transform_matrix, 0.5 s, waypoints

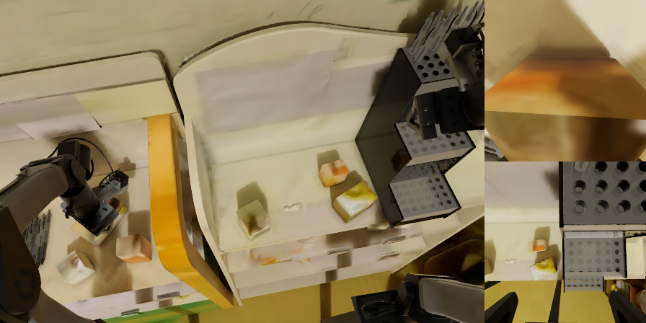R 275 -351 324, 49 0 -87, 2 -100 2, 92. L 296 362 30, -5 15 -99, -66 -75 -9, 62. Camera -7 1 777, 48 -2 -88, -14 -99 -5
right matrix: 0.869 0.019 0.494 0.275 0.025 -1.000 -0.004 -0.351 0.493 0.016 -0.870 0.324; gripper: 0.092
left matrix: 0.751 -0.659 -0.045 0.296 -0.646 -0.747 0.155 0.362 -0.136 -0.087 -0.987 0.030; gripper: 0.062

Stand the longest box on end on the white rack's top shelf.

right matrix: 0.869 0.019 0.494 0.275 0.024 -1.000 -0.004 -0.351 0.494 0.016 -0.870 0.324
left matrix: 0.814 -0.546 0.199 0.282 -0.548 -0.835 -0.048 0.298 0.193 -0.070 -0.979 0.217; gripper: 0.037
